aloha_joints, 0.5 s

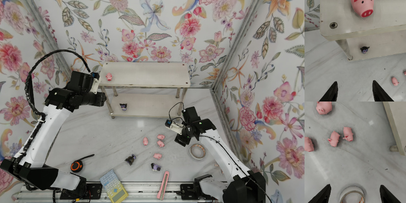R joints 17 69 57 -56 -6 -47, 250 -208 141, 32 21 -92, 87 -45 20, 75. L joints -18 85 102 -65 -5 -5, 358 208 326, 67 -11 -74, -18 -98 -2, 55. Camera -125 -57 876, 64 0 -77, 0 -100 0
[-0.316, 1.477, 1.776, -1.139, -0.092, -0.083, 0.59, 0.290, 1.199, 0.992, -0.978, -0.110, -0.815, 0.81]

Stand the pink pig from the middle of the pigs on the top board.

[-0.204, 1.277, 1.437, -1.045, 0.076, 0.088, 0.59, 0.393, 1.279, 1.029, -1.001, -0.046, -0.951, 0.82]
